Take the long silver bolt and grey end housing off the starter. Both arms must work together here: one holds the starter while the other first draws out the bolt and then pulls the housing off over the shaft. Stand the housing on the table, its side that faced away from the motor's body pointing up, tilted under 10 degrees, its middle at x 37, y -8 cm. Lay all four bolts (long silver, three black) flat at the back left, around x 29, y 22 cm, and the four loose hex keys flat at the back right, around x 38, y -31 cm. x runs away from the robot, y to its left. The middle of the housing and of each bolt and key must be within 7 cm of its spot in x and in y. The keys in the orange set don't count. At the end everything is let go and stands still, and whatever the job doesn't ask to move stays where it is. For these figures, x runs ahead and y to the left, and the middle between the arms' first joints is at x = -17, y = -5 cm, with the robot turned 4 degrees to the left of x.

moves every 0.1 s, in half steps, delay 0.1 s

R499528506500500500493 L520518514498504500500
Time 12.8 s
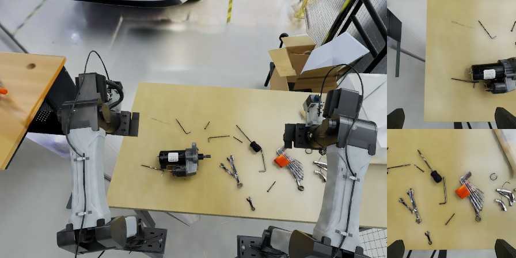C557 R583652339505588547600498493092 L446651350504588548600499493092

R497556513500498500493 L540538530498506500500
R494596520500496500485 L569564550496510501488
R490614521504496501488 L584582563494512501488
R486626520504494501483 L593594567492512502487
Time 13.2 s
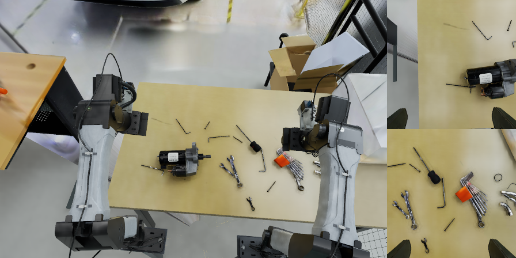C557 R583668344505588547600498493074 L457660357508588547599499485081

R484630520502494502488 L593596567490510502492
R483630522502494502483 L593594565491510504489
R483630522502494502488 L591592567493510504492
R483634522501494504483 L591594567493510504489
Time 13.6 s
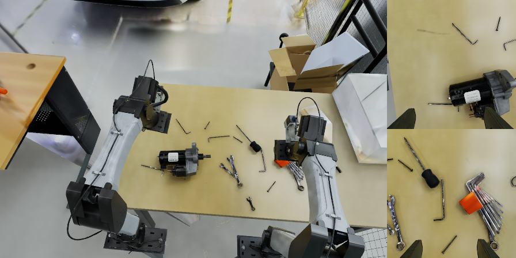C557 R582694350504586550600497497048 L475679371511590541597500475065

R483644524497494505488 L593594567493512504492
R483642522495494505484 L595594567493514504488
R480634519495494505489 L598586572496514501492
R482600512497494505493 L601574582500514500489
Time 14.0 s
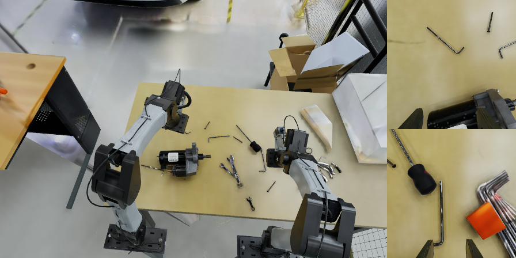C557 R582716354503586550600497499029 L489697380512594533595500468052

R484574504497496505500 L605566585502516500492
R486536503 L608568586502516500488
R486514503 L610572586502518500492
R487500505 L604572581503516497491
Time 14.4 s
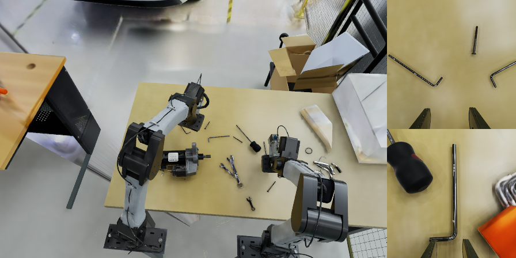C557 R581725354502588548600498499027 L505712392513595529592500460037

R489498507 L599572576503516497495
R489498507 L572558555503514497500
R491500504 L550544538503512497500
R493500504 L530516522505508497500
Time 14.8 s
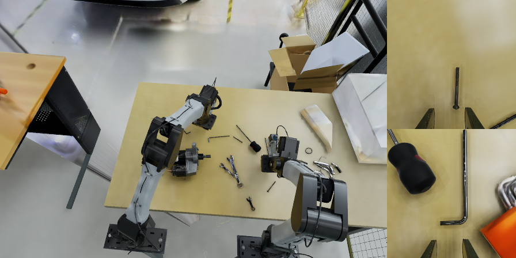C557 R580725354501587549600499500027 L515727400513596526590500455032

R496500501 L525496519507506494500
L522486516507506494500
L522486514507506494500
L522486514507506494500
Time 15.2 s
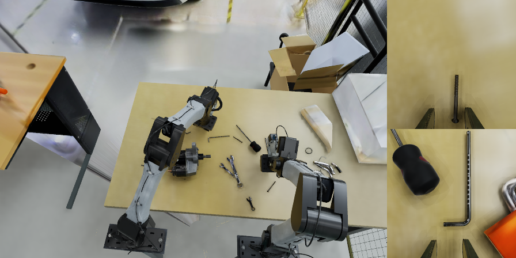C557 R579725354500587549600500500027 L516728401513595527589500455032

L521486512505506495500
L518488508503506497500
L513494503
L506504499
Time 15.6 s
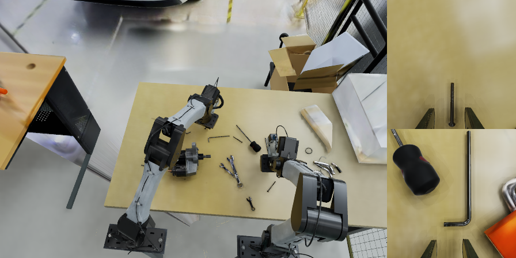C557 R579725354500587549600500500027 L518725403516594530588500453032

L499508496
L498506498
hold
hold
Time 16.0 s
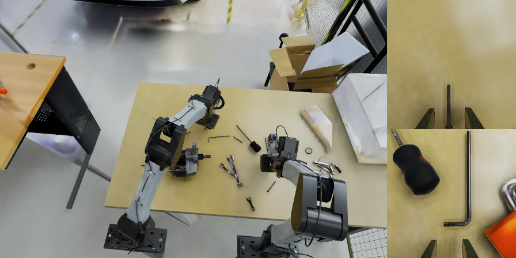C557 R579725354500587549600500500027 L519726403516594529588500452032

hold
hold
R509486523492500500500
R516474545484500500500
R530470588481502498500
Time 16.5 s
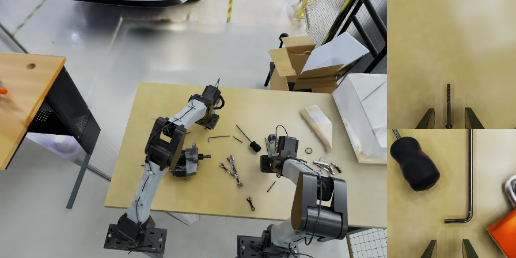C557 R579726354498591541600502500027 L519726403516594529588500452032

R541470618483502496500
R537494592490502494500
R530512559499502494500
R520508524501502494500
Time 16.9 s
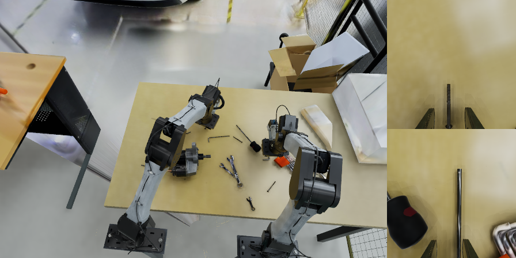C557 R583726367498595533600503500027 L519726403516594529588500452032

R517496523503502493500
R517484523506500492500
R519484522506502492500
R518494514507502494500 L494504493
